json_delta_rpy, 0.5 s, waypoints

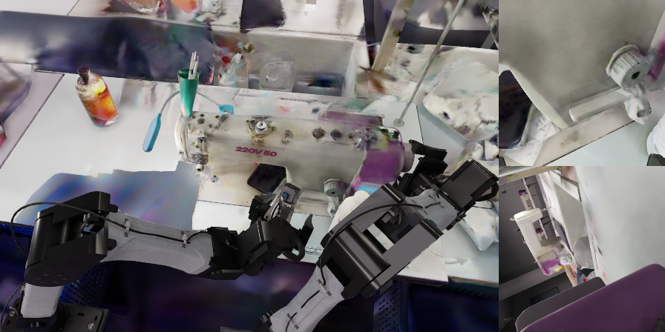R 435 -502 139, 90 24 -37, -41 17 -90, 92. L 279 -246 120, 85 -39 -36, -42 -91 -1, 91. Camera -101 -206 809, 57 8 -82, 14 -99 0

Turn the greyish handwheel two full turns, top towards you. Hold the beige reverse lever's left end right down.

{"right": {"position": {"x": -0.9, "y": 1.2, "z": 23.4}, "rotation": {"roll": -7.2, "pitch": 20.0, "yaw": 2.6}}, "left": {"position": {"x": 0.0, "y": 0.0, "z": 0.1}, "grip": 1.00}}
